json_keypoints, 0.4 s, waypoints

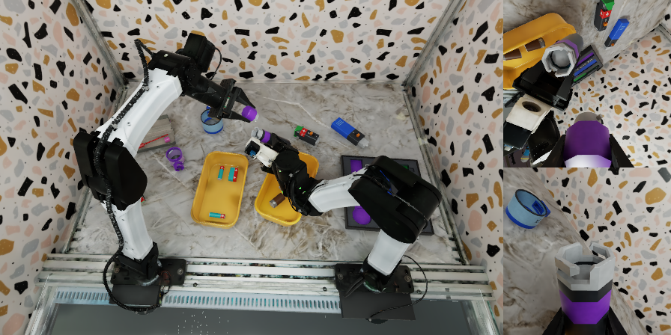R 360 -27 141, 94 29 -19, 33 -58 74, 35. L 358 37 267, 1 -78 -62, 81 -36 47, 35. Camera -136 0 842, 50 3 -87, 3 -100 -2
{"right": {"points": [247.5, -62.1, 163.5, 350.8, -11.0, 120.3, 369.0, -42.8, 160.9]}, "left": {"points": [356.9, 130.7, 342.2, 380.5, 27.1, 280.1, 336.4, 46.7, 254.6]}}

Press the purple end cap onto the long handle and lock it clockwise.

{"right": {"points": [249.1, -63.9, 185.3, 361.3, -22.4, 162.3, 370.0, -50.1, 191.9]}, "left": {"points": [357.6, 129.1, 343.4, 377.8, 29.1, 277.0, 344.7, 43.8, 257.6]}}
